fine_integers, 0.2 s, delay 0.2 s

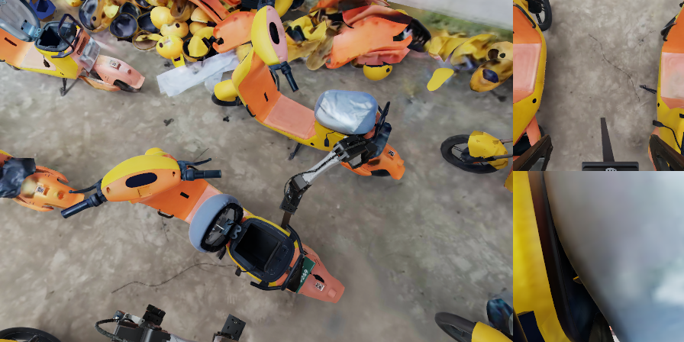R -200 -887 618, 35 -92 -16, -5 -19 98, 0. L 274 422 913, 44 0 -90, 0 -100 0, 93. Camera -67 223 2092, 19 -39 -90, -90 -43 0
-20044,-88692,61802,17302,2113,3501,0,27354,42180,91273,30573,80,7055,9320

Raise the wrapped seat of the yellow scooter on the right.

-16187,-88774,70079,17083,2869,4694,0,27350,42176,91273,30572,79,7053,9320
